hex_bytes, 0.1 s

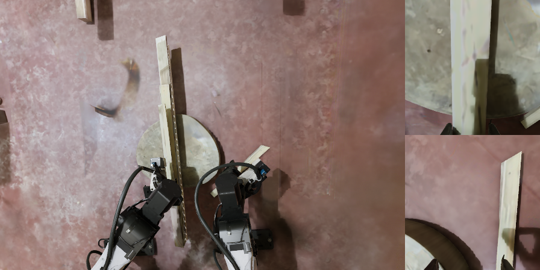R -2 798 -147, 7 88 48, 69 30 -66, 48. L -213 757 -187, 2 97 26, 99 -5 10, 27. Camera 903, -14 99 -5, 99 14 0

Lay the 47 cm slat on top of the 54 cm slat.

7E082883F7C17D57F68917E58048298167D481CE44
